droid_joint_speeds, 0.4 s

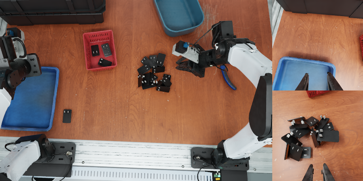R joints 6 104 62 -38 -43 -70, 325 -157 64, 5 69 -72, 98 -16 -9, 18. L joints 10 65 43 -33 0 0, 294 351 131, 56 10 -82, 17 -99 0, 30. Camera 8 4 855, 26 -1 -96, 4 -100 2

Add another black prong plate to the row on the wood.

[-0.01, 0.01, 0.00, -0.01, -0.01, -0.03, 0.81, 0.00, 0.00, 0.00, 0.00, 0.00, 0.00, 0.68]
